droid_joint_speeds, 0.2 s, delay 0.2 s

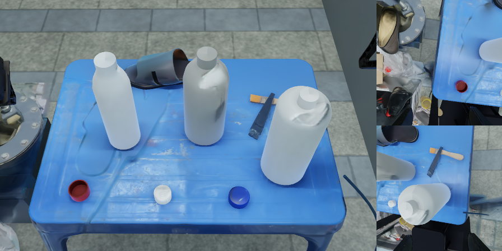R joints -3 81 100 -87 -18 1, 280 -272 309, 35 30 -89, 5 -95 -30, 59. L joints 2 73 81 -77 -1 -6, 260 323 251, 35 3 -94, 14 -99 2, 59. Camera -123 4 722, 58 2 -81, 1 -100 -1

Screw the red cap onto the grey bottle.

[0.22, 0.11, -0.01, 0.10, -0.30, 0.25, 0.36, -0.20, -0.03, -0.28, 0.13, -0.11, -0.41, 0.36]
